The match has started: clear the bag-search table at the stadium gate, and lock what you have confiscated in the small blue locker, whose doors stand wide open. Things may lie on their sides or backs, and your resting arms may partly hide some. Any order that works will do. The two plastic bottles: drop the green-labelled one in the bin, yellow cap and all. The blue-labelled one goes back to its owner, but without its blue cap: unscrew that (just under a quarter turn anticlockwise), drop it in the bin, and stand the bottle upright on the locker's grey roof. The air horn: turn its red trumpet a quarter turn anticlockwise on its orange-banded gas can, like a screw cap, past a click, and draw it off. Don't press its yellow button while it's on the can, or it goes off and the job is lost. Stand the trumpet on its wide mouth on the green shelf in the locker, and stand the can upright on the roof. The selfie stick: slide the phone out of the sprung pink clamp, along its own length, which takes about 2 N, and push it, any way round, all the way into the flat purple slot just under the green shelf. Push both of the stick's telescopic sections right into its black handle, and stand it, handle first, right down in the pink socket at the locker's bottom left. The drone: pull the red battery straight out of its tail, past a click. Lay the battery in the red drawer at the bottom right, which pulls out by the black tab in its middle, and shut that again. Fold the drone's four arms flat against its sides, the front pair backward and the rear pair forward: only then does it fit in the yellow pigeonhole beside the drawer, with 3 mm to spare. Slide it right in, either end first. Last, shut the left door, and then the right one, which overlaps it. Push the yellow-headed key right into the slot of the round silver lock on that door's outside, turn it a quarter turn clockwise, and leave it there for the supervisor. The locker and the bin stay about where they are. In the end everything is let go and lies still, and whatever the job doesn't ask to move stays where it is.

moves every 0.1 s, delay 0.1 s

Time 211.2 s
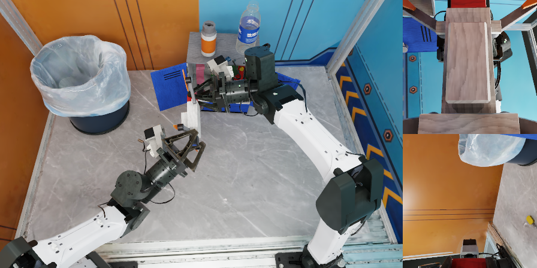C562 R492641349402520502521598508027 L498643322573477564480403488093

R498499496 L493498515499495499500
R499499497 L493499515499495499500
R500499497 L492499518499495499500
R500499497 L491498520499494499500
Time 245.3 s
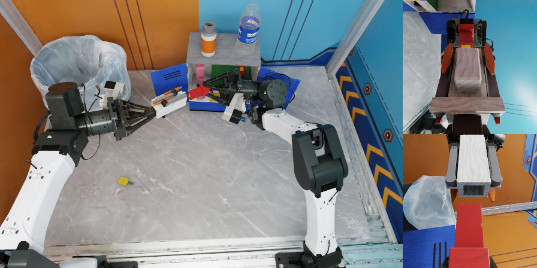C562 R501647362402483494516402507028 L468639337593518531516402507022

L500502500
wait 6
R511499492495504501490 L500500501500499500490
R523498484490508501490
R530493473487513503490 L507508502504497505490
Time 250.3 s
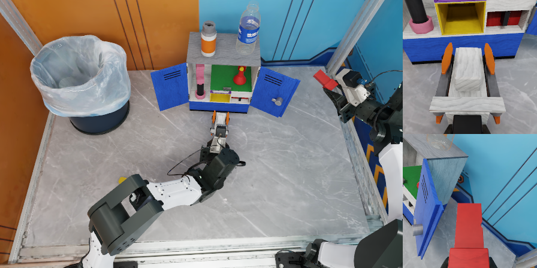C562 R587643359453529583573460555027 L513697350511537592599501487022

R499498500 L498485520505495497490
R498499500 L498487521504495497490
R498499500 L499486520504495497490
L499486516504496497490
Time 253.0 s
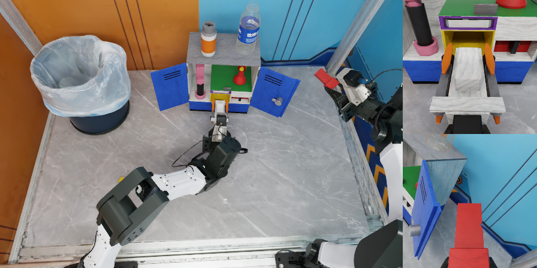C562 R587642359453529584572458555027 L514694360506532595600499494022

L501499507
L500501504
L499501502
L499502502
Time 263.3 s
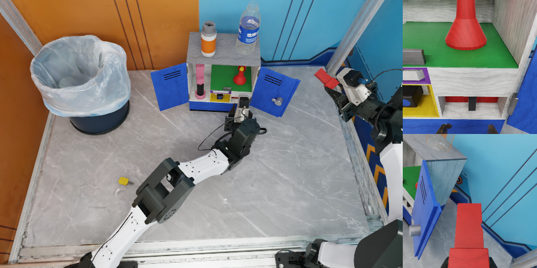C562 R587642359453529584572458555027 L533693380506517598600498494033

L501504499
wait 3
L499501504
L498502508
L498502508
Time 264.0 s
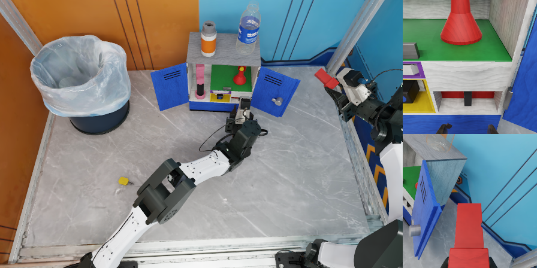C562 R587642359453529584572458555027 L534694379507517598600499493033

L500502508
L500501509500500500500
L499501511
L499502512
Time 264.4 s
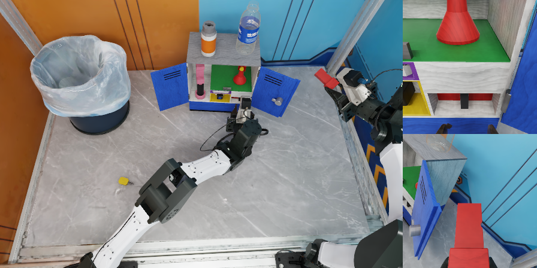C562 R587642359453529584572458555027 L534695381507516598600498494033

L498504512
L499504511
L499504508
L500504505498501502500
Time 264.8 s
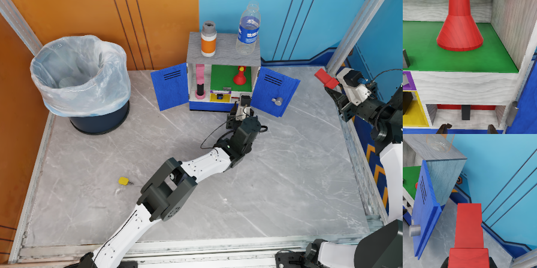C562 R587642359453529584572458555027 L534695384506515599600497495033

L500503503498501502500
L500503503
L499503502
L499503502
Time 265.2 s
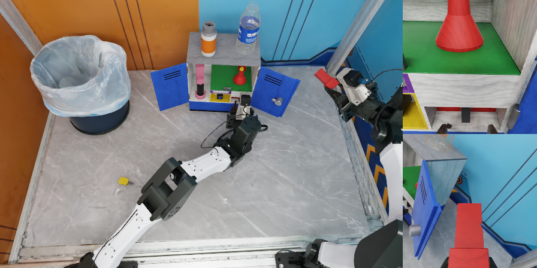C562 R587642359453529584572458555027 L534695384505515599600498495033

L499503502
L499502502
hold
hold
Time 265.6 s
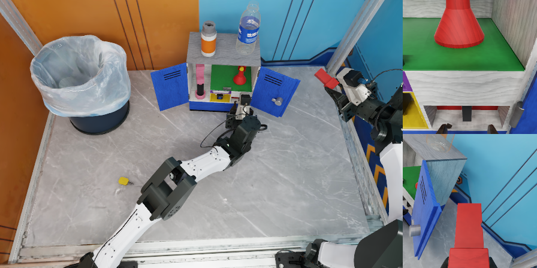C562 R587642359453529584572458555027 L534696384506517598600499494033

hold
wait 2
L501499502
L501499505
L501499507
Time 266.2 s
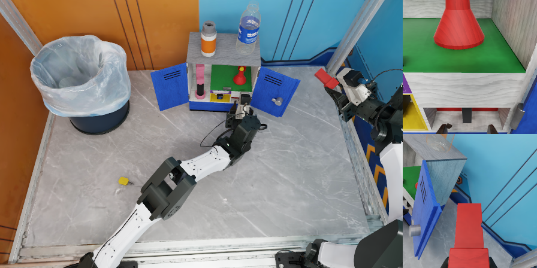C562 R587642359453529584572458555027 L534695385506517598600499494033

L500501508
L499502508
L499503508
L500503507
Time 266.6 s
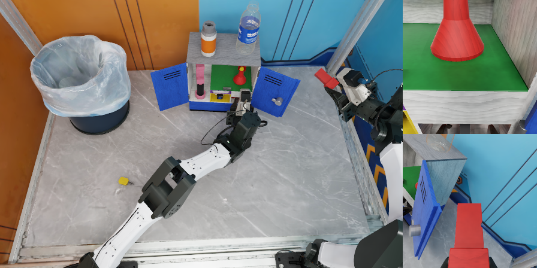C562 R587642359453529584572458555027 L535694387506516599600498494033

L500503507
L500503505
L500503503
L500502501
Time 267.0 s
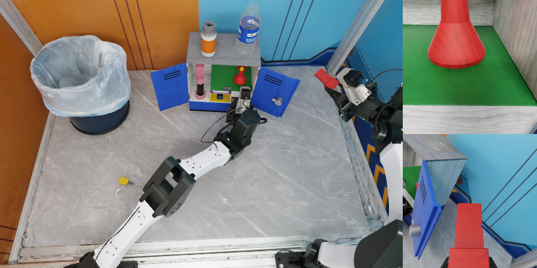C562 R587642359453529584572458555027 L535695390506516598600498494033

L500502500
hold
hold
L499501500500500500468
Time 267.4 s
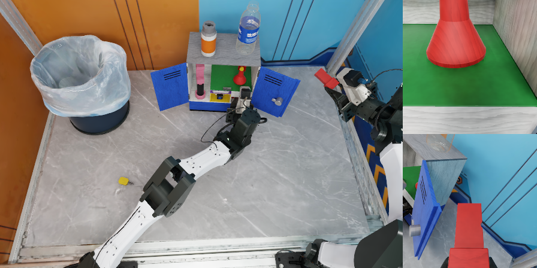C562 R587642359453529584572458555027 L535695390506517598600499494033

L499501500500500500468
L499501500500500500487
L500501500500500500493
L500501500500500500493
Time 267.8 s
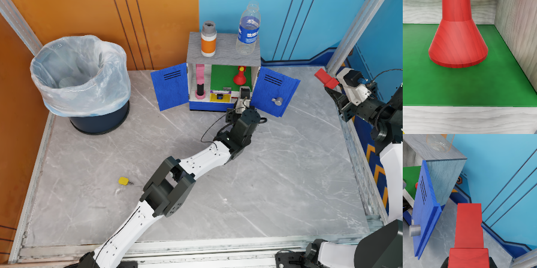C562 R587642359453529584572458555027 L534695390505517598600499495008

L500501500500500500493
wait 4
L502501496
L503501493
L502502491
L500502491
L498502490
L498502488
L497503479
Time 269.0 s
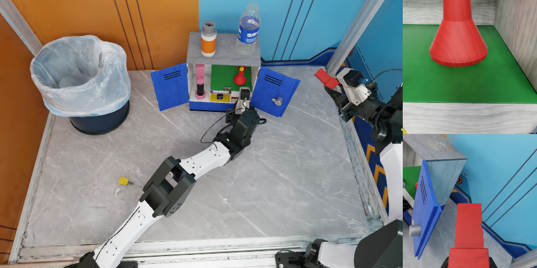C562 R587642359453529584572458555027 L534695389506515599600498494008

L496503471
L495502465
L495502464
L495502463
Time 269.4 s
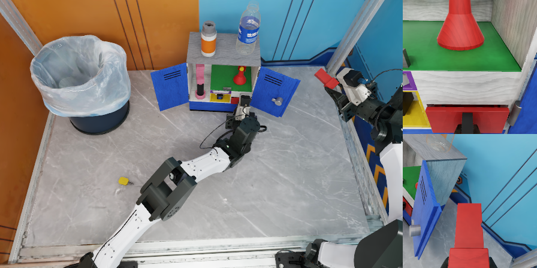C562 R587642359453529584572458555027 L534695382506515599600498494008

L495502464
L496502472
L496502475
L497502477
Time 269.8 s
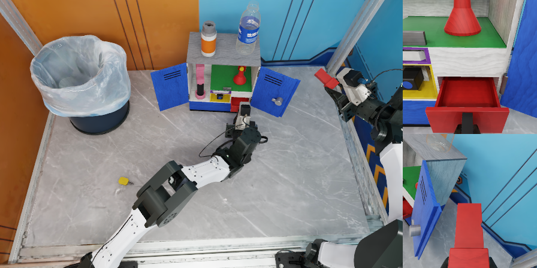C562 R587642359453529584572458555027 L533695375506515599600498494008

L496502475
L497502477
L497502480
L497502482
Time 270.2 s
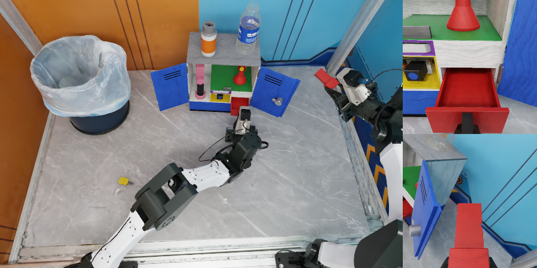C562 R587642359453529584572458555027 L533695370506515599600498494008

L497502481
L497502480
L497502480
L497502483
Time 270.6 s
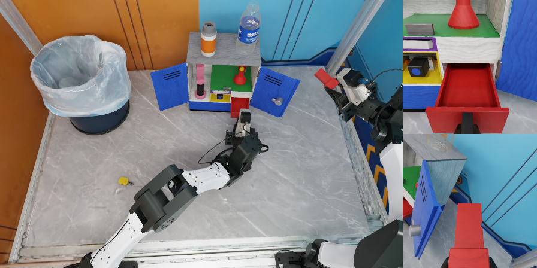C562 R587642359453529584572458555027 L533695368506515599600498494008

L497502485
L498502487
L498502488
L498502488
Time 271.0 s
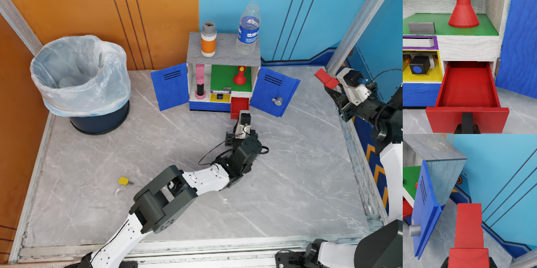C562 R587642359453529584572458555027 L533695367506515599600498494008

L498502488
L498502490
L498501494
L499501497
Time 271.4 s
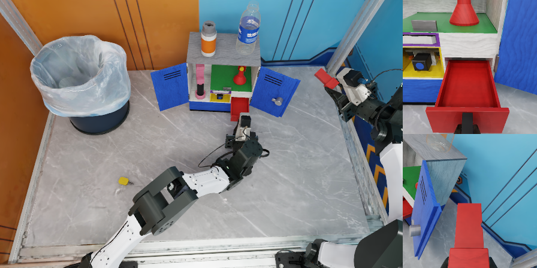C562 R587642359453529584572458555027 L533695365506515599600498494008

L499501498
hold
hold
hold
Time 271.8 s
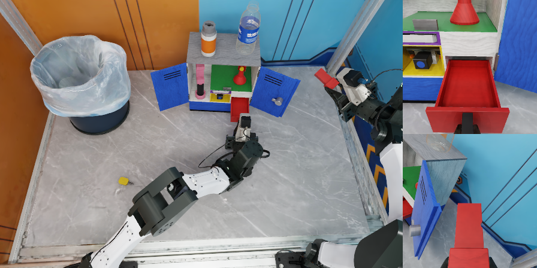C562 R587642359453529584572458555027 L532695364505516599600498495008

hold
hold
hold
hold
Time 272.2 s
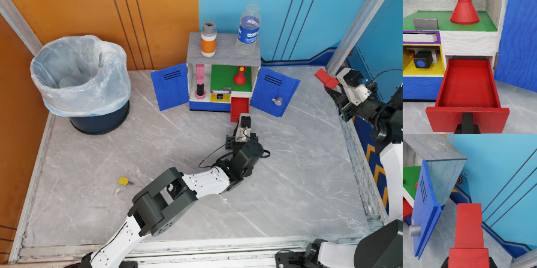C562 R587642359453529584572458555027 L532695364505516598600498495008

R491498488497503502490 L499501501500501501523
R482496477494507503490 L499501501500501501523
R473494466492511504490 L500500501500501500518
R478493472494510503490 L502490505503500496500
R482496472492512504490 L497484493504502495500
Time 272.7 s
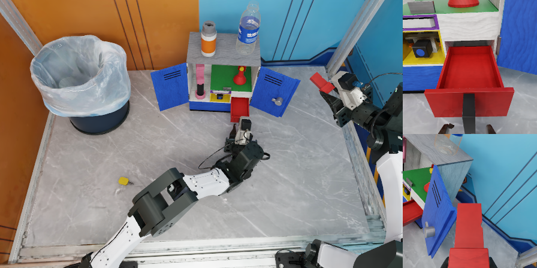C562 R581639353456531584575461554027 L532699362505520598600503494030

R485504473489514506490 L491483480504503494500
R480509468486516507490 L486482468504505495500
R485506474489513505490 L494476476505505493500
R485507478490514505490 L488468487507507491540
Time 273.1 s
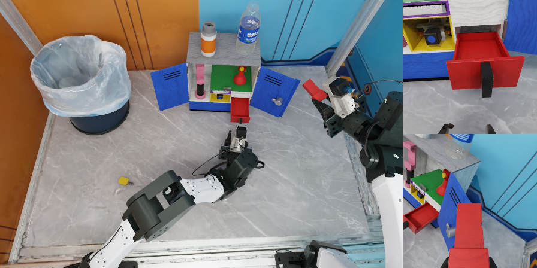C562 R573637344462535585581467550027 L527701355507522597600505492030

R483514482488516505490 L478466496507509491540
R475518481487517506490 L467468496506512492528
R484514484490515504490 L476469502506510492508
R492518496491517504490 L478466504507512491500
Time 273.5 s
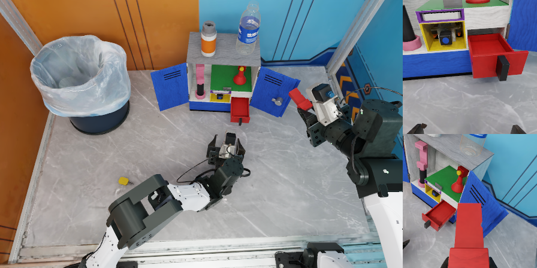C562 R562638338466542584585475547027 L519697350514520597599503485074

R493524507491519504490 L478467502508514492500
R485530514490519504490 L470470499507516494500
R489526513492516503490 L479471502507513494500
R495524518493518503490 L480467503508514493500
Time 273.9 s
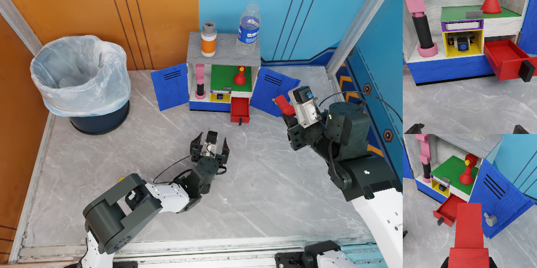C562 R554645338473551582590483540027 L507693349523519595597501477076

R496521522495519504490 L479467502509516493500
R491523527494519504490 L472469499508517494500
R492512523498515504490 L479470501508514494500
R492505525500516505490 L482467504509515494500
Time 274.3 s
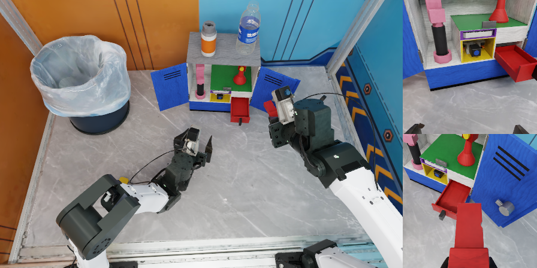C562 R549657343483562577595488530027 L496688350532517593595499468076

R490501527501516505490 L481467505509517494500
R484506531500517505490 L475468506509518495500
R489506525500514504490 L480470505509515496500
R490509523499515504490 L485469507509516496500
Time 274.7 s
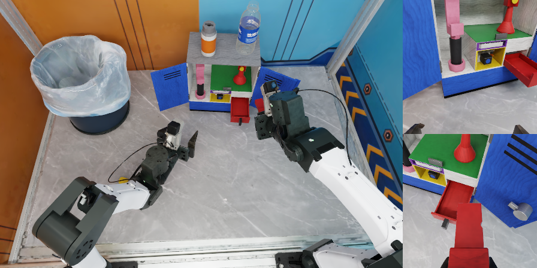C562 R544663350490567574598493520027 L484683353540514591592496460076

R490508525499516505490 L486470508509518497500
R484512529497516505490 L480469512509520497500
R489513520497513503490 L483472510508516497500
R491517518495514502490 L488469512509517498500
